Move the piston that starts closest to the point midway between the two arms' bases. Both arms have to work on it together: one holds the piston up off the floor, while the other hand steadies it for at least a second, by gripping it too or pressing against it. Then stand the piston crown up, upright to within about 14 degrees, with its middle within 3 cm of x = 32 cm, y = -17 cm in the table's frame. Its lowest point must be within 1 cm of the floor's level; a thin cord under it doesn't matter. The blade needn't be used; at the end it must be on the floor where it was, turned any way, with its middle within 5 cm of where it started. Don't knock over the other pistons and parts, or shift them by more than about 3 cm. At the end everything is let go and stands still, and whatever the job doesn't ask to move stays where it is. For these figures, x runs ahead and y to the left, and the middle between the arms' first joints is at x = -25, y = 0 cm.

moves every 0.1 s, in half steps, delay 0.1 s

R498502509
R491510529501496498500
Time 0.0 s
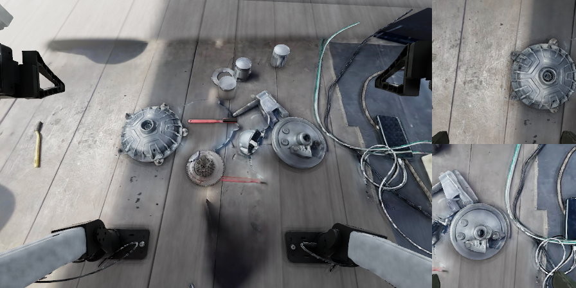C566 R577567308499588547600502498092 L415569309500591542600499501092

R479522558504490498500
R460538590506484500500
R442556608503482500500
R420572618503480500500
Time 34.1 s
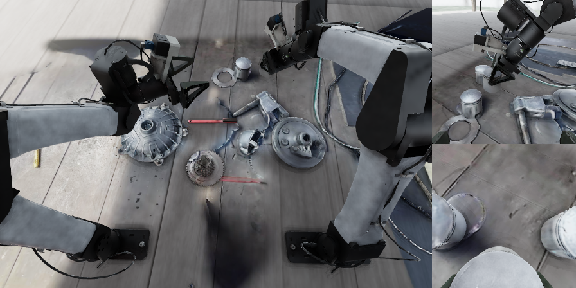C566 R541624380471578555588499548057 L486593341590509543544497410091

R503554500493506499490 L496502505
R504556498491506498490 L496502505
R503558497491506498490 L496502505
R504550498493506499490 L496502505
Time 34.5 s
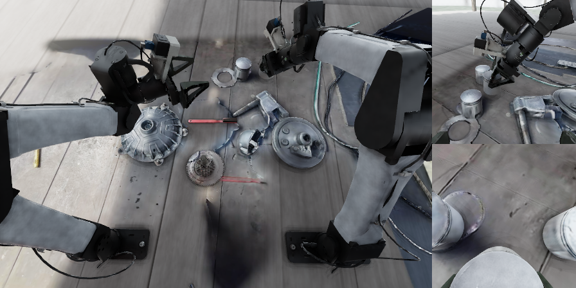C566 R541627381471578556588499547057 L486593341590509544544497410091

R504544498493506499490 L495502503
R503540500493506499490 L497500503
R503538500493506499490
R503538500493506499490
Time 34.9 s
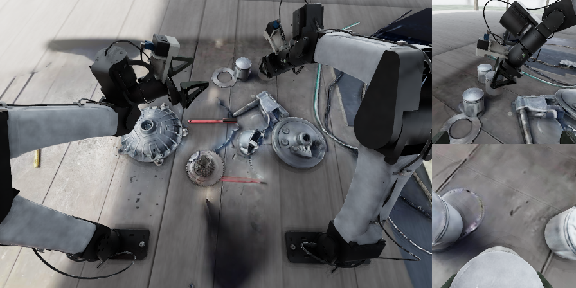C566 R541628381471578556588499547057 L486594342589509545545496411091

R503538500493506499490
R503538500493506499490
R503538500493506499490
R503532497494506498490
R501516498
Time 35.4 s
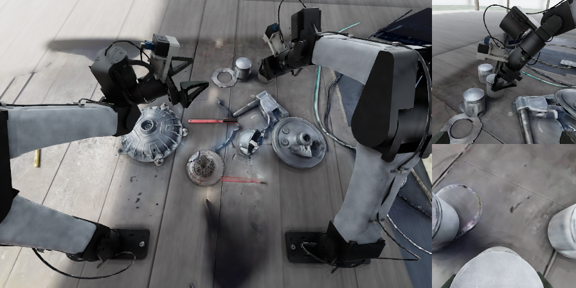C566 R541631380472579554589499546057 L486594342589509545546497411091

R501506498
R501504498
R500504497
R500504497
R500506497
R500504497
R500504497
R500506497
R500504497
R500506497
R500506497498500499521
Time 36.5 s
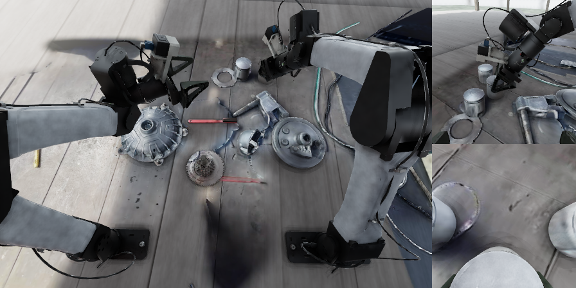C566 R541632381473579554589499545057 L486594342589509545546497411091

R500504497498500499521
R500504497498500499518
R500504497
R500504497
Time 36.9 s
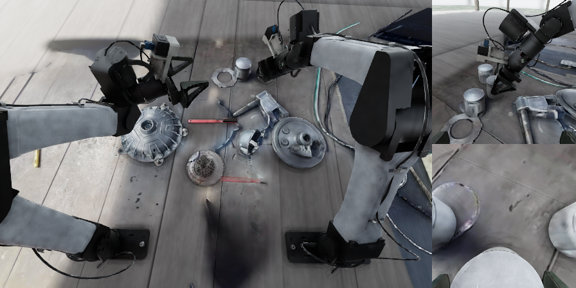C566 R541632381473580554589499545076 L486594342589509545546497411091

R500504497
R503482490
R509460484
R515428473
R519388472
R518362476511500502500
R521358481514500502500
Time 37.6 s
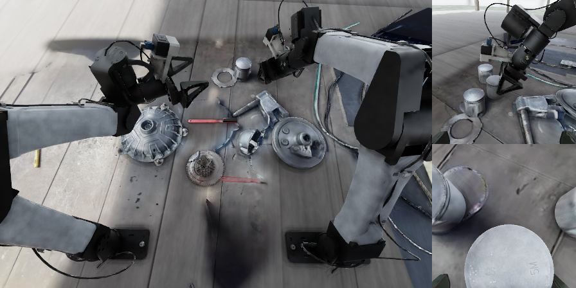C566 R541628375474583549589502545076 L486594342589509545546497411091

R522384487513500500500
R522404493513500500500
R517424502513498500500
R513432506513498500500
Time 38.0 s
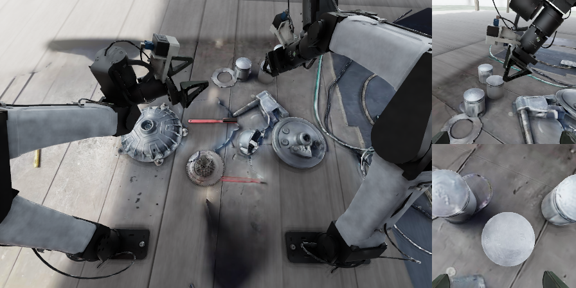C566 R543618371474583549590502545076 L486594342589509545546497411091

R511438509513498500500
R511440509513498500500
R511442509513498500500
R511442509513498500500
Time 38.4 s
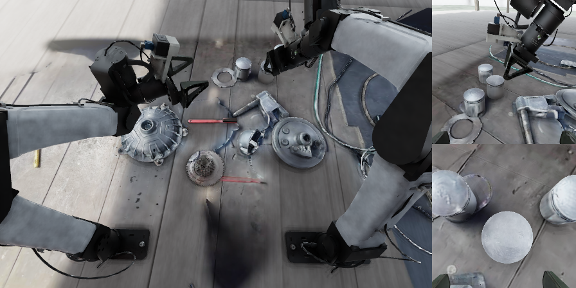C566 R543617371474583549590501545076 L486594342589509545546497411091

R511442509513498500500
R511442509513498500500
R511442509513498500500
R511442509513498500500
R509448508511498502500
R505464504509498502500
R498486499
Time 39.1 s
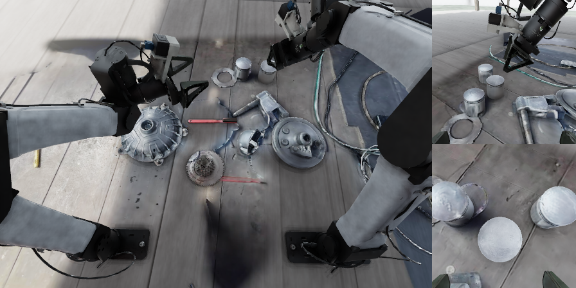C566 R545610373474580553590499545077 L486594342589509545546497411091

R497502497
R497504497
R497504497
R497504497
R497504497
R497504497
R497504497
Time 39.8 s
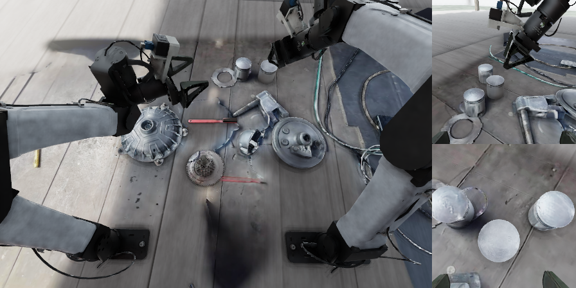C566 R545609373474580554589499545077 L486594342589509545546497411091

R497504497
R498504499
R498504499
R500504500
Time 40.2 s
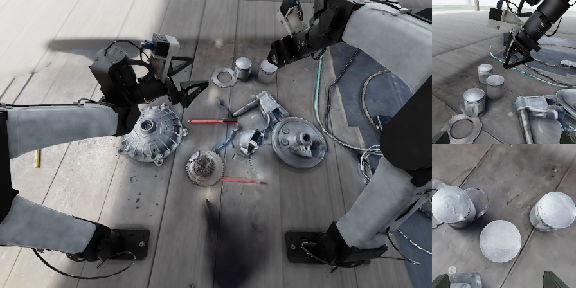C566 R545609373473580554589499545077 L486594342589509545546497411091

R501506498
R501504498
R501506498
R501504498
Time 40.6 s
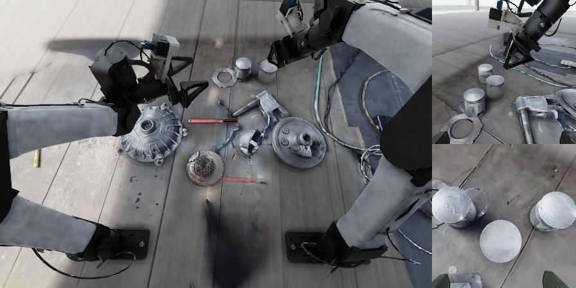C566 R544609373473580554589499546077 L486594342589509545546497411091

R501506498
R501504498
R501506498
R501506498
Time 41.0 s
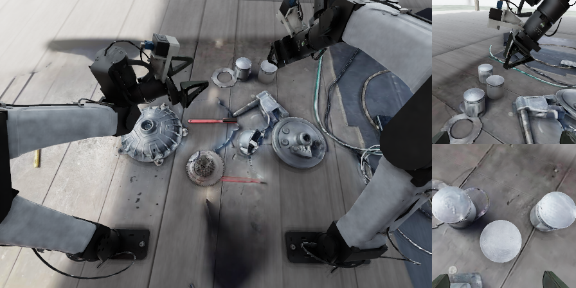C566 R544609373473580554589499546077 L486594342589509545546497411091

R501506498
R501506498
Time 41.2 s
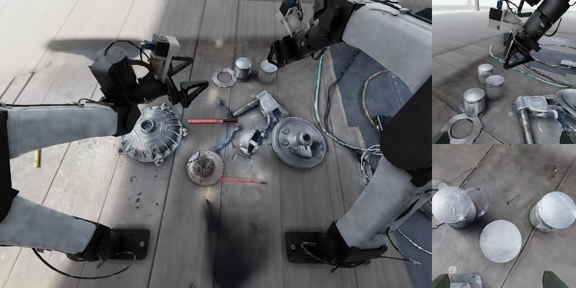C566 R544609373473580554589499546077 L486594342589509545546497411091

done
